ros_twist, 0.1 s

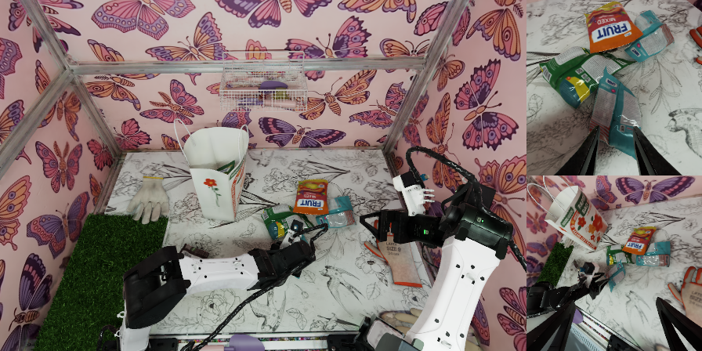R 223 -303 315, 59 52 -62, 30 -85 -42, 94. L 253 -122 76, 64 -32 -70, -44 -90 1, 40. Camera -112 -30 898, 63 -1 -78, -2 -100 0

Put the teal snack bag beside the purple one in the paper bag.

right_twist: {linear: {x: 0.000, y: 0.000, z: 0.000}, angular: {x: 0.00, y: 0.00, z: 0.00}}
right_gripper: {position: 0.094}
left_twist: {linear: {x: 0.001, y: 0.001, z: 0.007}, angular: {x: 0.00, y: 0.00, z: 0.00}}
left_gripper: {position: 0.040}
